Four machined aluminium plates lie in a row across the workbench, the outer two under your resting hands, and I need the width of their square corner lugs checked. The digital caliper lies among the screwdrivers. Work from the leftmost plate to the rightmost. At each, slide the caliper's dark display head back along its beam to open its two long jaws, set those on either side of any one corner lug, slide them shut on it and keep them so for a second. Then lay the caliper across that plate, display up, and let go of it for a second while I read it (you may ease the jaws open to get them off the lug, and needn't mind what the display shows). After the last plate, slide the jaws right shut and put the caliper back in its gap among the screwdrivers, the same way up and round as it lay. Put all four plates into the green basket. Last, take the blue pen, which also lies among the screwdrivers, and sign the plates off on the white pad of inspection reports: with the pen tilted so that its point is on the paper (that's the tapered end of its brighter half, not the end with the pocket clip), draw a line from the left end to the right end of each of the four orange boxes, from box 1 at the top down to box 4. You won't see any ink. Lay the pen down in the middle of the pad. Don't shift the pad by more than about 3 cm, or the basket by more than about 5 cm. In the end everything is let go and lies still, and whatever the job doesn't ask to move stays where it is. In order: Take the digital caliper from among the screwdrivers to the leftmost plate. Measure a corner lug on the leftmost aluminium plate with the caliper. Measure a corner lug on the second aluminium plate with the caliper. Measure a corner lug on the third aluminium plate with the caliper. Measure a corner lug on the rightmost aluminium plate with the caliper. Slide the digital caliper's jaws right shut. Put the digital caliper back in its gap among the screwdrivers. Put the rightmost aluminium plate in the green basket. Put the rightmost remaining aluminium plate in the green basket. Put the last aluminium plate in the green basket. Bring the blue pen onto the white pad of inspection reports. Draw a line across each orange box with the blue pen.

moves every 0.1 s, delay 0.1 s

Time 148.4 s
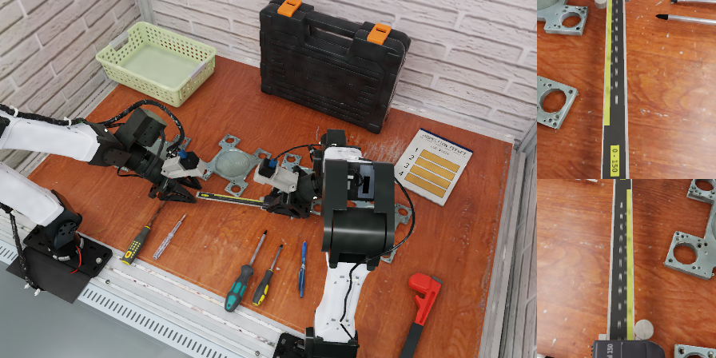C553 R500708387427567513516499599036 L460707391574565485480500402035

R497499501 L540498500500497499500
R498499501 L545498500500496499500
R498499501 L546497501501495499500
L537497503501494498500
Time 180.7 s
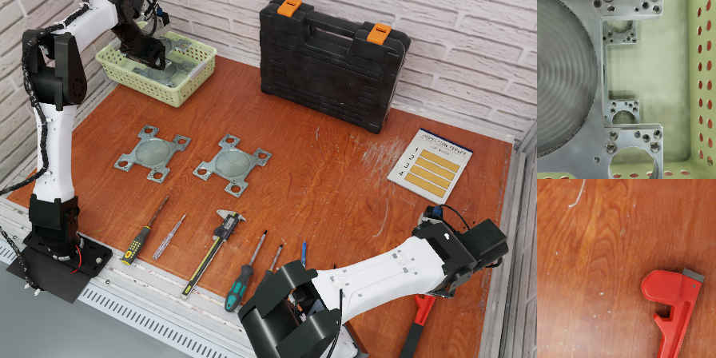C553 R569694339511590542597500476055 L422697492521593529586496448044

L502521509496498507490
L502519510497498507490
L502513509499498506490
L501509507500498506490
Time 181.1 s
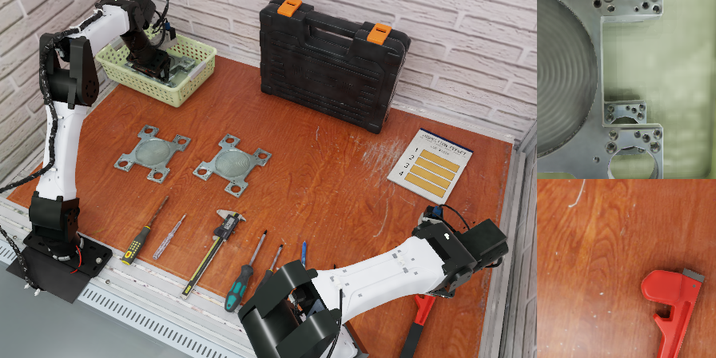C553 R569694339511590542597500476055 L423708493516597519586496449044

L501500507502498504490
L501497506502498503490
L501497505502498503490
L501497505502498503490
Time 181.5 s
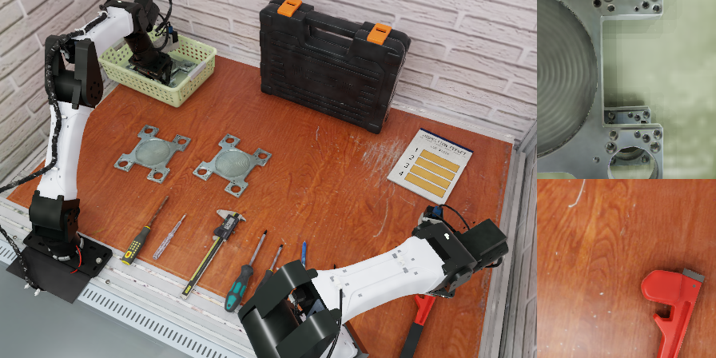C553 R569694339511590542597500476055 L423710493514597518586497449044

L501497505502498502490
L501497505502498502490
L501497505502498502490
L501497504
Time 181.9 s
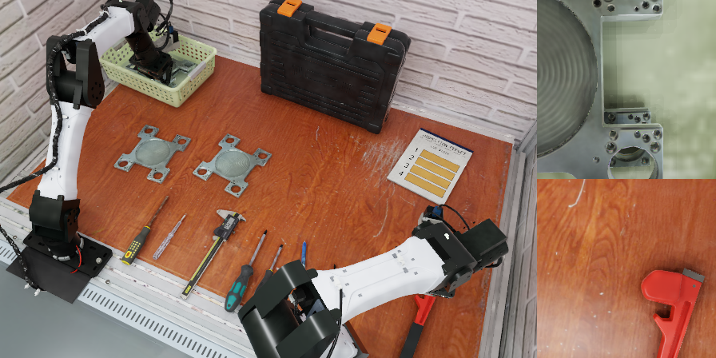C553 R569694339511590542597500476055 L423710493513597518586498450044

L500497503
L500496503
L499496503
L500496503
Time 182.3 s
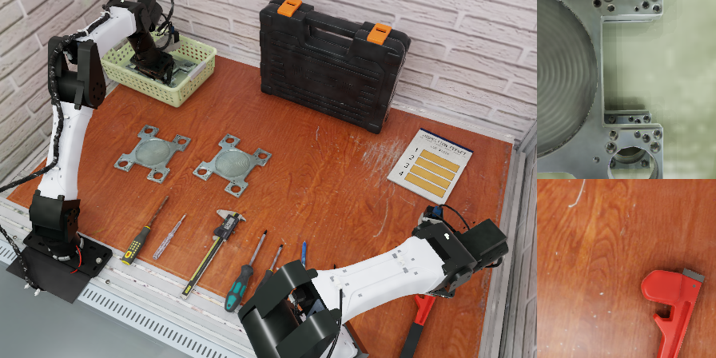C553 R569694339511590542597500476055 L423710494512598519587499450044

L500497502
L500498502
L500498501
L500498501
L501498501
L501498501
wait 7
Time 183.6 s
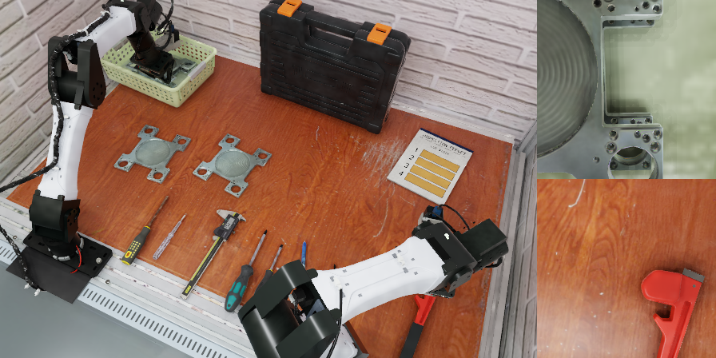C553 R569694339511590542597500476055 L423709494512597519587499451044

L500499500501501500522
L499499500500501500522
L500499499500500500520
L499500495
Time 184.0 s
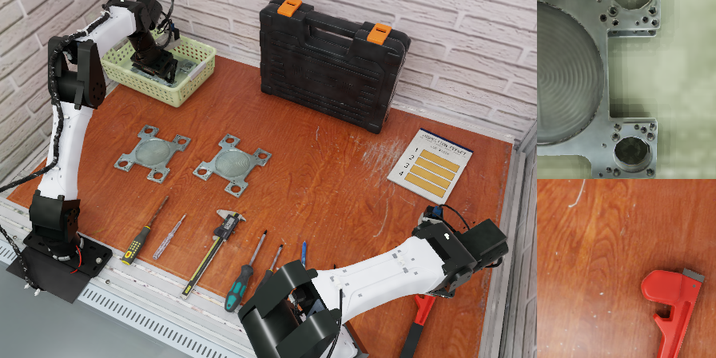C553 R569694339511590542597500476055 L423709496512597522587500450064

L499500495
L498501495
L498500495
L499501495
L499492496500501499500
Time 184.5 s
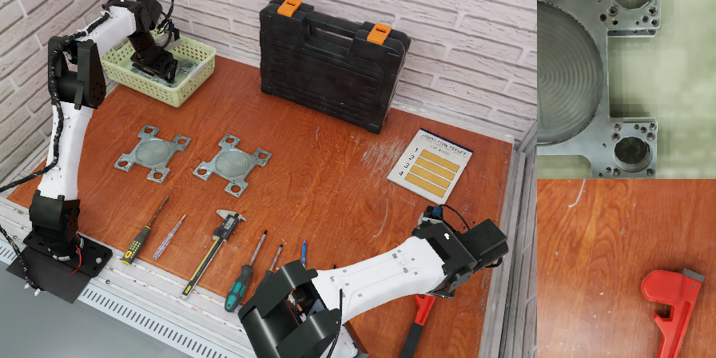C553 R569694339511590542597500476055 L423709495512597521587500450064

L499484497502501498500
L500462498505501497500
L501446498508501495500
L499444489508501494500
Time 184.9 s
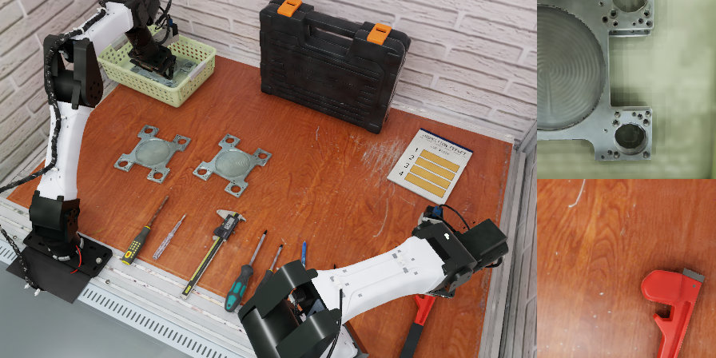C553 R569694339511590542597500476055 L423703494513596524587501450064

L497446481508501494500
L493466467505500495500
L492486461503500496500
L498503455
